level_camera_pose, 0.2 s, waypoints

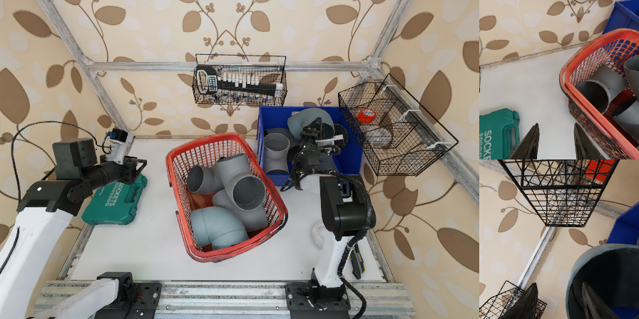R 307 502 582, 49 -32 81, 46 88 7, 46. L -322 483 383, 25 57 79, 95 0 -30, 36. Camera 799, 0 78 63, 100 1 0
R577626395549468581546588507046 L420621346525557579595500470036

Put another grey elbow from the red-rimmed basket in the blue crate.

R576631396547473584547588501060
